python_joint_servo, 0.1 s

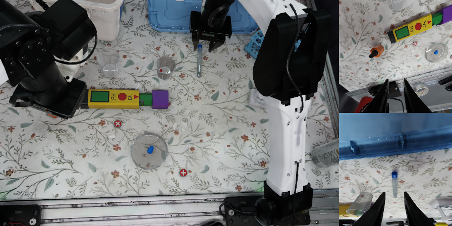R joints 15 139 124 -81 -3 22, 426 -179 46, -14 2 -99, -11 -99 -1, 38. L joints -39 87 76 -77 0 -18, 206 142 159, 3 -2 -100, -35 -94 1, 28. Camera -1 3 694, 34 -12 -93, -4 -99 11
right.servo_j([0.266, 2.425, 2.156, -1.418, -0.053, 0.384])
right.gripper.move(0.038)
left.servo_j([-0.681, 1.519, 1.322, -1.352, -0.003, -0.316])
left.gripper.move(0.028)

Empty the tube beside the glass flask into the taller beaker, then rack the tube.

right.servo_j([0.268, 2.419, 2.125, -1.389, -0.051, 0.386])
left.gripper.move(0.029)
